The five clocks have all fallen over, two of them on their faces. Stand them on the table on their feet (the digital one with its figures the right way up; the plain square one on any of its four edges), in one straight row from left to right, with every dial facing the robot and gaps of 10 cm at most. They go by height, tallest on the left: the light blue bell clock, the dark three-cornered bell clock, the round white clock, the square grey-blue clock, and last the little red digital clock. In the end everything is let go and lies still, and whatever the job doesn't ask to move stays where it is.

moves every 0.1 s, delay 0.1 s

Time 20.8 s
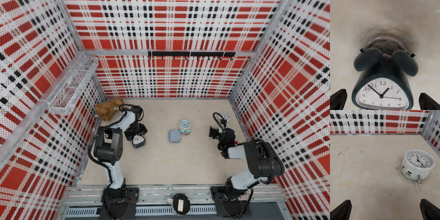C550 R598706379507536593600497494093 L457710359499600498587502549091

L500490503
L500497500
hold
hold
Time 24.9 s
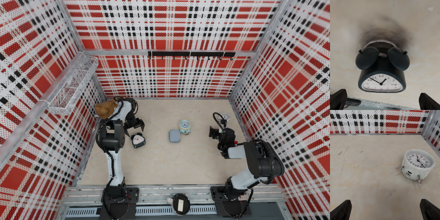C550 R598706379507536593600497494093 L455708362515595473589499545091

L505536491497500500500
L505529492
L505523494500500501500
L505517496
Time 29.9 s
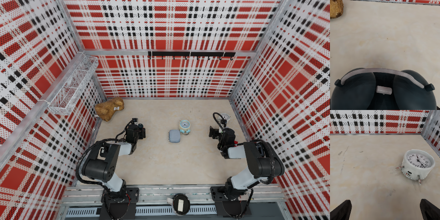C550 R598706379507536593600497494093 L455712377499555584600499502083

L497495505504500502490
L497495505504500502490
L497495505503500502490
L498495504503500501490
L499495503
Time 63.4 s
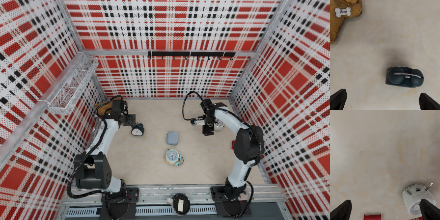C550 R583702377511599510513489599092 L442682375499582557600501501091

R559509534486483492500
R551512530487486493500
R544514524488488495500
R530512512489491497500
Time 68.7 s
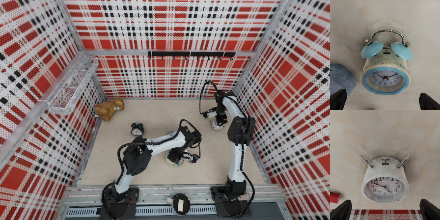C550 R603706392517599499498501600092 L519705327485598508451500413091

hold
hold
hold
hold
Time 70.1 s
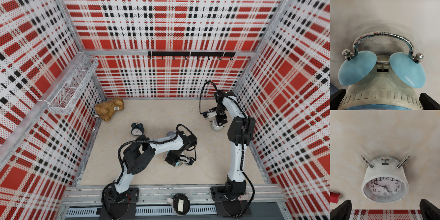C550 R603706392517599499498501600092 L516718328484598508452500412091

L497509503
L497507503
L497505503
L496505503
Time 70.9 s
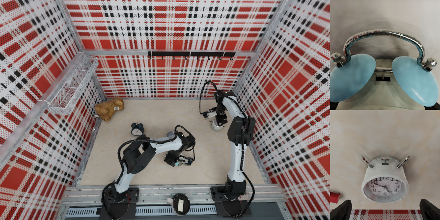C550 R603706392517599499498501600092 L515720329485598508452500412081

L500499500500500500460
L500499500500500500460
L500500500500500500460
hold
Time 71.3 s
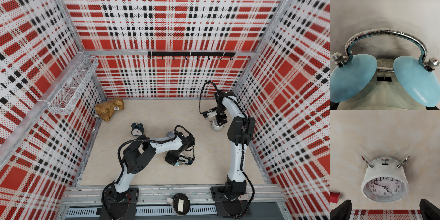C550 R603706392517599499498501600092 L515720329485598508452500412081

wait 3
L500491499500496499490
L499483498500493498490
L494466504502485491490
L489449510505478484490
L475445515508471478490
L463451515510468475490
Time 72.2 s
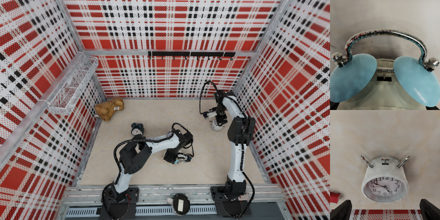C550 R603706392517599499498501600092 L510712332492599510468507405081

L454469513509468476490
L454483515508468477490
L458488518509469476490
L460487520511470474490
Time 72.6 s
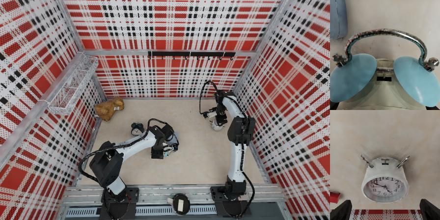C550 R603706392517599499498501600092 L489707334504599515504515401081

L461484523514471473490
L462481525516471472490
L462481527517472473490
L461481528518473473490
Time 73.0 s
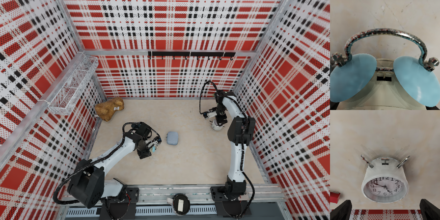C550 R603706392517599499498501600092 L470706338516594529541520411081

L461480530520475474490
L461478532522476475490
L460475535524478476490
L458472537527478478490
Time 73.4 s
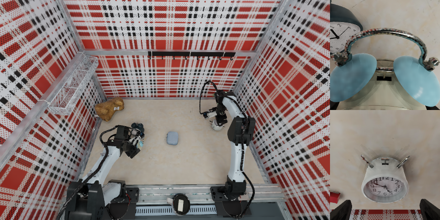C550 R603706392517599499498501600092 L451706342521586546572519433081

L450468541530477480490
L443464544533475482490
L441464551534474484490
L442467557534474486490
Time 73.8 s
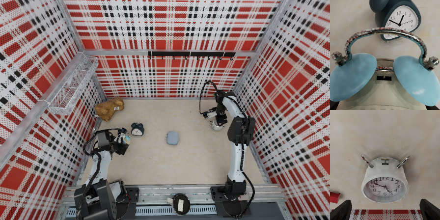C550 R603706392517599499498501600092 L430705349514573567593515465081

L461472562532478488490
L474470565533481490490
L489470565532485492490
L495470564531486494490
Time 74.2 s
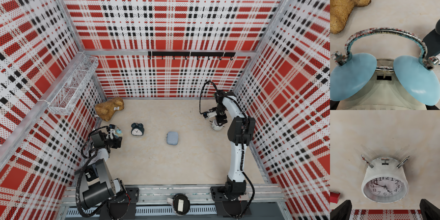C550 R603706392517599499498501600092 L421709363506561579599505489081

L498475557528489496490
L498478550526490497490
L496484537522492499490
L496487527519494500490
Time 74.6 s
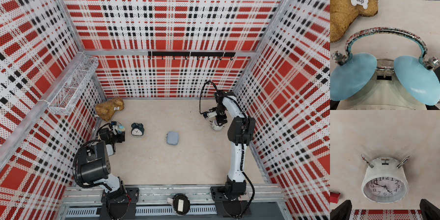C550 R603706392517599499498501600092 L422715375501551586600500499081

L497486519517496501490
L499492511512498501490
L501494507508499500490
L502497505506499500490
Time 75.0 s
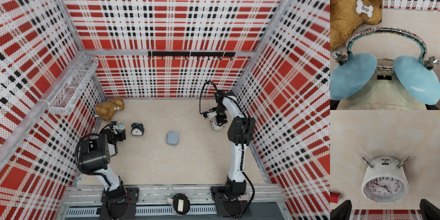C550 R603706392517599499498501600092 L421715378499545589600501501081

L502497504504500500490
L503497503504500500490
L503497501
L503497501
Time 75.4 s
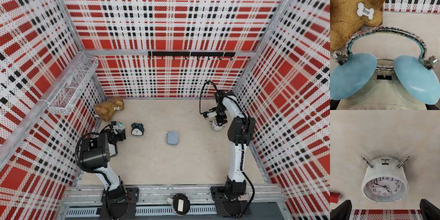C550 R603706392517599499498501600092 L421715378498543590600500502081

L503497501
L503497501
L503497501
L502497502
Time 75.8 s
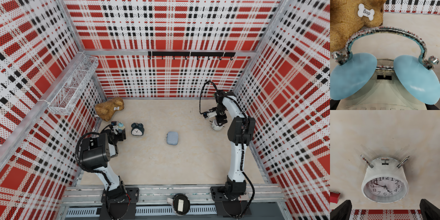C550 R603706392517599499498501600092 L421715378498542591600501502081

L502497502
L501497502
L501498501
L500497501
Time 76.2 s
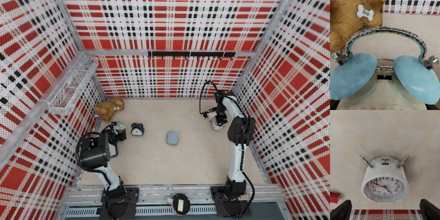C550 R603706392517599499498501600092 L421715378498542591600501502081

L500498501
L500498501
L500498501
L500498501
L500498501
L500498501
L500498501
L500498501
L500498501
L500498501
L500498501
L500498501
L500498501
L500501501
L500503501
L500504501
L500504499
L500504498498499500514
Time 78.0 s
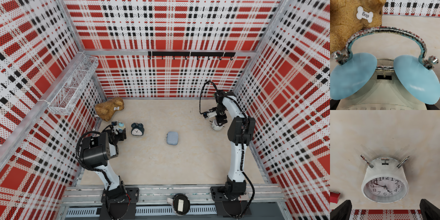C550 R603706392517599499498501600092 L422715379498540592600501501081

L500504498498499500512
L499505498498499500511
L499505498
L498505498
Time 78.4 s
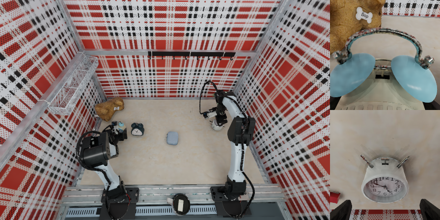C550 R603706392517599499498501600092 L422715379498540592600501501091

L498504498
L500506495496499499500
L501507492493500498500
L503499486493501498500
L503488483494501498500
L502469477498501500500
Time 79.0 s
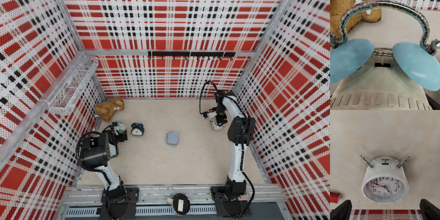C550 R603706392517599499498501600092 L423716376499545589600499502091

L502460472501502500500
L500466467501501500500
L499475467500501500500
L501490475498502500500
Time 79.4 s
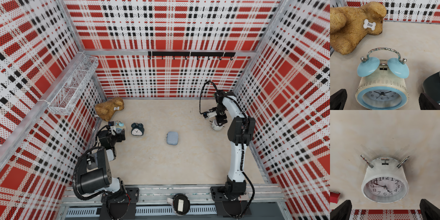C550 R603706392517599499498501600092 L422701368497539592600500503091

L502497481498502500500
L503502489497502500500
L502502492
L501499496
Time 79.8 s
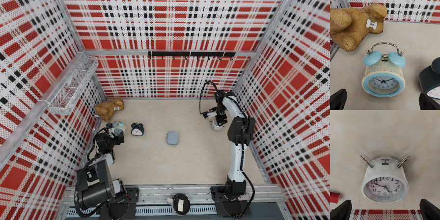C550 R603706392517599499498501600092 L422701364498542591600499503091

L501497497
L500495498
L500495498
L500495499
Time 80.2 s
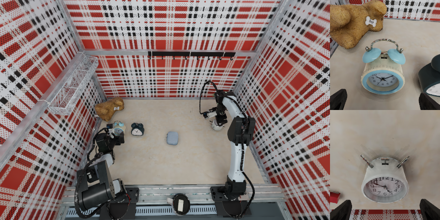C550 R603706392517599499498501600092 L422701364498542591600500502091

L500497499
L500499500
hold
hold
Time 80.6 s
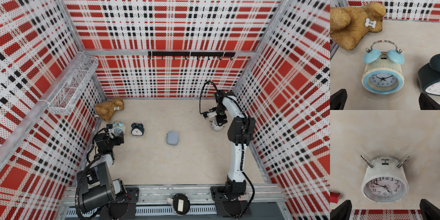C550 R603706392517599499498501600092 L422701363499542591600500501091

hold
R503506504502500500500
R506512509505500500500
R508525506503501500500
R512534500501501500500
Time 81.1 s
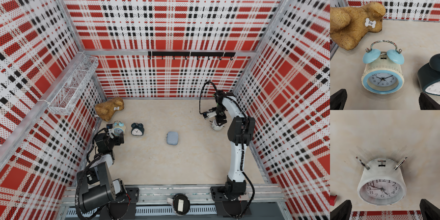C550 R604710393517599501498500600092 L422701363499542591600500501091

R511531499500501500500
R509527499
R505517501501499500500
R503514499
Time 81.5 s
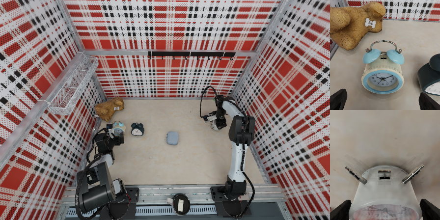C550 R606719392517599500500500600092 L422701363499542591600500501091

R502509499
R502507498
R502504498
R502504497
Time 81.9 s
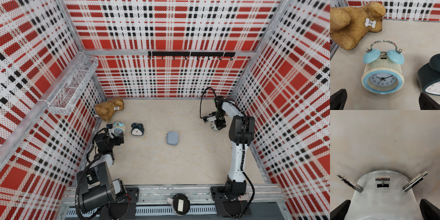C550 R606720392517599501500499600092 L422701363499542591600500501091

R502504496
R502503496
R501501498499500500460
R500499500499500500460
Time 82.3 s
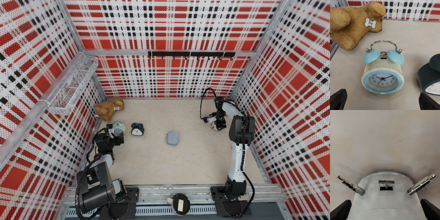C550 R607721392517599500499500600079 L422701363499542591600500501091

R500499500499500500460
R500499500500500500460
R500499500500500500460
hold
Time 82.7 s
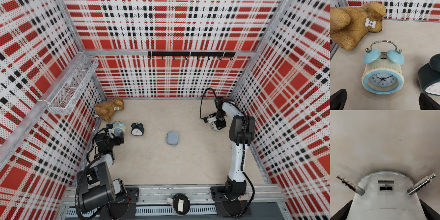C550 R607721392517599500499500600079 L422700363499542591600500501091

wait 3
R501491499500503498490
R503483498501505497490
R499460503509511494490
R495440507517516491490
R478424510528521491490
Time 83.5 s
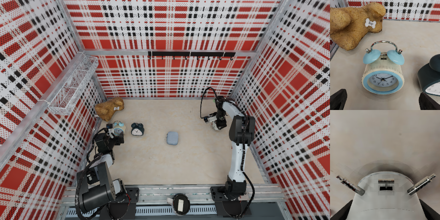C550 R608717391521598499506500600079 L422700363499542591600500501091

R459410514538523492490
R438428508542524496490
R427454503541525499490
R425479499539525504490
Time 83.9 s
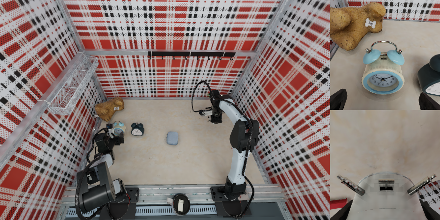C550 R590696390529592525520468593079 L422700363499542591600500501091

R425488502540526508490
R428484506543526512490
R428474509546526516490
R429468511547525521490
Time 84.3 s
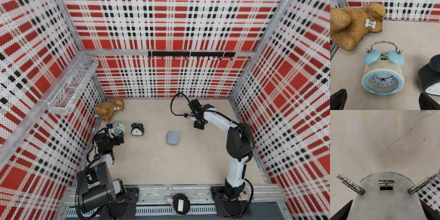C550 R561701385532583546537445575079 L422700364499542591600500501091

R429467510546524525490
R431469509544523529490
R431470508543522531490
R431473507540521533490
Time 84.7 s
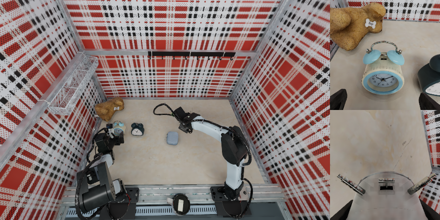C550 R541698383525572565555435551079 L422700364499542591600500501091

R431478506537520535490
R432484505534518536490
R432482506533517539490
R429473508533516543490
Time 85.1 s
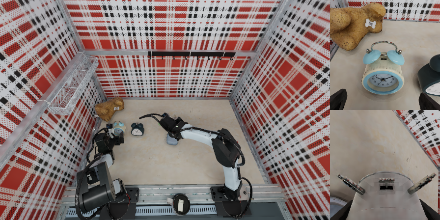C550 R520700380517560578575441529079 L422700364499542591600500501091

R427467509533515547490
R428471508531513549490
R431479506529512549490
R447498504524510544490
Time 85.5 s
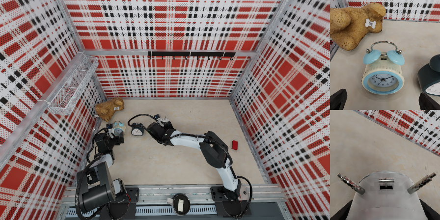C550 R498701380505546589593466512079 L422700364499542591600500501091

R460513503520509539490
R477517503515508531490
R488518503512507524490
R494509503510506518490
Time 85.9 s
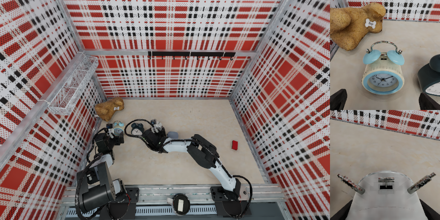C550 R489713379500539592599485506079 L422700364499542591600500501091

R495501502510505516490
R495496501508504513490
R497497500507504510490
R498497499505503508490
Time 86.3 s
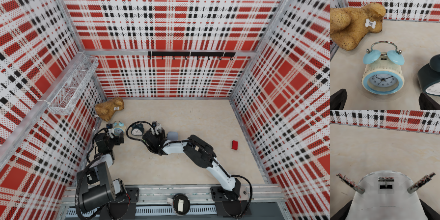C550 R489715380499535594600492504079 L422700364499542591600500501091

R498497498505503508490
R498497498504502507490
R498497498504502507490
R498497498504502507490
R498497498504502507490
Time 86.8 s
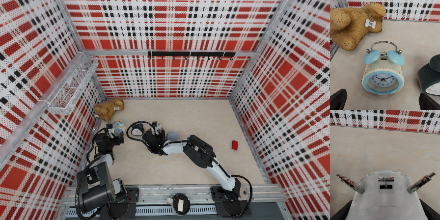C550 R489715380500534594600493503079 L422700364499542591600500501091

R498497498504502506490
R498497499503502505490
R498497499502501503490
R499497500
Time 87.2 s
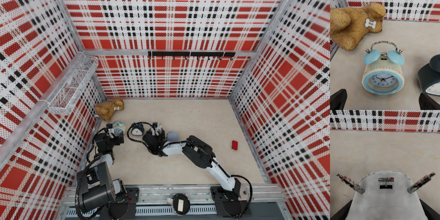C550 R488715380500532595600498501079 L422700364499542591600500501091

R500497501
R500497501
R500497501
R500497501
R500497501
R500497501
R500497501
R500497501
R500497501
R500498501
R500498501
R500498501
R500498501
R500498501
R500498501
R500501501
R500504501
R499504500
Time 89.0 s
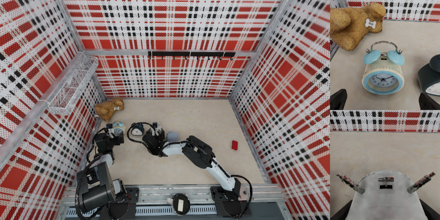C550 R488715380500531595600499501079 L422700364499542591600500501091

R499504500
R500505500500500500514
R500505500500500499514
R500505500500500499513
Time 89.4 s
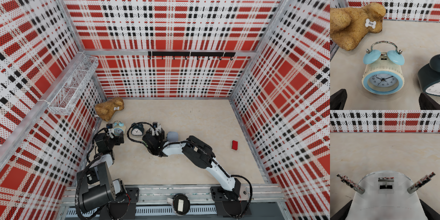C550 R488714380500530595600500500091 L422700364499542591600500501091

R501508499
R501509499498499498500
R501509499498499498500
R502507497498499497500
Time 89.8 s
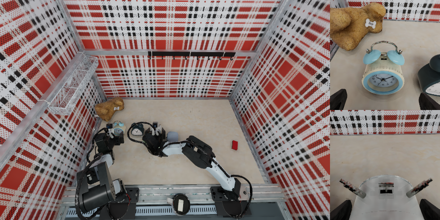C550 R488714380500530595600500500092 L422700364499542591600500501091

R502503496497500496500
R504494492497500497500
R506485488497501497500
R503469477
